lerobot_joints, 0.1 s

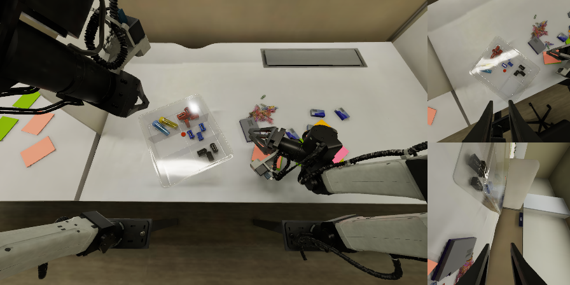R joints 14 95 15 64 -43 -108, 294 -116 94, 51 84 -19, 0 23 97, 33. L joints -29 83 101 -83 -2 -3, 268 165 293, 40 -18 -90, -43 -90 0, 25. Camera 57 5 554, 41 1 -91, 1 -100 -1
{"right_j1.pos": 14.4, "right_j2.pos": 94.7, "right_j3.pos": 14.7, "right_j4.pos": 64.5, "right_j5.pos": -43.3, "right_j6.pos": -107.5, "right_grip.pos": 35, "left_j1.pos": -29.4, "left_j2.pos": 82.6, "left_j3.pos": 101.2, "left_j4.pos": -82.7, "left_j5.pos": -1.7, "left_j6.pos": -3.3, "left_grip.pos": 27}

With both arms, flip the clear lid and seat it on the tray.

{"right_j1.pos": 14.4, "right_j2.pos": 94.9, "right_j3.pos": 15.7, "right_j4.pos": 67.0, "right_j5.pos": -43.4, "right_j6.pos": -106.1, "right_grip.pos": 36, "left_j1.pos": -29.4, "left_j2.pos": 82.6, "left_j3.pos": 101.2, "left_j4.pos": -82.7, "left_j5.pos": -1.7, "left_j6.pos": -3.3, "left_grip.pos": 27}
